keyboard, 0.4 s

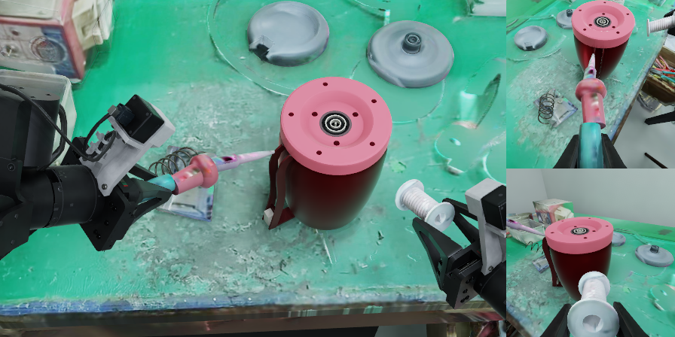R 201 684 368, -53 17 83, 84 1 54, 41. L -114 629 376, 63 63 45, 58 -1 -81, 21. Camera 855, -1 84 54, 100 1 0

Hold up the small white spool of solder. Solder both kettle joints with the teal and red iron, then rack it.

R> x41 L> r1 w1 x21
